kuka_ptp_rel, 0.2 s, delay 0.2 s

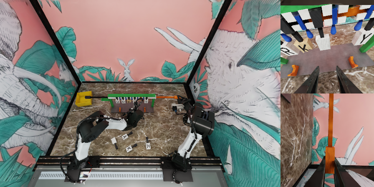R joints -26 112 42 71 -55 -90, 445 -374 158, 88 47 -1, 1 0 100, 18. L joints -58 119 62 18 -46 -23, 378 -20 77, 90 -3 -43, -8 -99 -10, 43. Camera -118 -55 897, 63 -1 -78, 0 -100 1

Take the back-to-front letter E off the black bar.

R: PTP_REL {A1 0.00, A2 -0.01, A3 0.08, A4 -0.17, A5 -0.04, A6 -0.03}
R: GRIP(14.5)
L: PTP_REL {A1 -0.02, A2 -0.01, A3 0.02, A4 0.09, A5 -0.02, A6 -0.02}
L: GRIP(41.3)
